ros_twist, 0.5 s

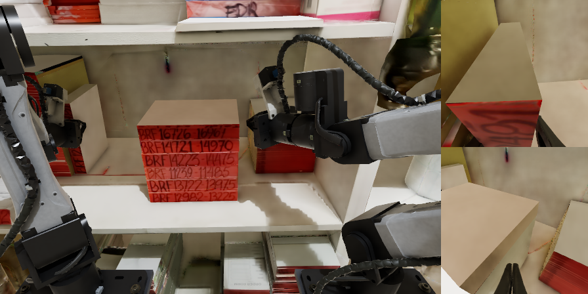R 276 -64 194, 81 52 -26, 54 -84 0, 3. L 378 397 146, 98 3 -19, 1 -100 -9, 45. Camera -244 3 424, 87 0 -49, 0 -100 -1

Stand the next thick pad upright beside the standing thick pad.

right_twist: {linear: {x: 0.000, y: 0.000, z: 0.000}, angular: {x: 0.00, y: 0.00, z: 0.00}}
right_gripper: {position: 0.004}
left_twist: {linear: {x: -0.110, y: -0.026, z: 0.005}, angular: {x: -0.07, y: 0.03, z: -0.08}}
left_gripper: {position: 0.035}
